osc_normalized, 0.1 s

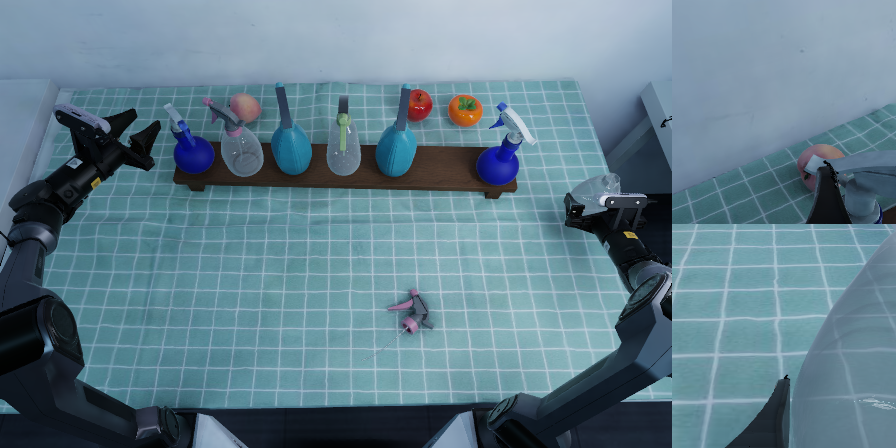R 441 -555 64, 90 -7 -43, -6 -100 3, 83. L 513 336 260, 88 -44 -19, -46 -88 -9, 46. Camera 22 -18 857, 43 1 -90, -1 -100 -2

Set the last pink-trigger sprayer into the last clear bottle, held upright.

[0.026, 0.001, 0.001, -0.001, -0.002, -0.023, 0.15, 0.001, -0.036, 0.086, -0.012, -0.020, 0.026, 0.09]
